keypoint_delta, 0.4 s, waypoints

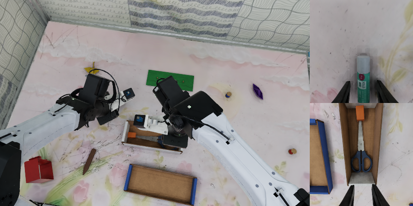R 53 647 147, -13 99 3, 16 -1 99, 27. L -151 747 269, 19 91 37, 44 25 -86, 42. Camera 767, 1 94 35, 100 -1 0

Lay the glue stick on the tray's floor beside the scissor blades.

R500503502503499500502500491 L501500500496498503501501495
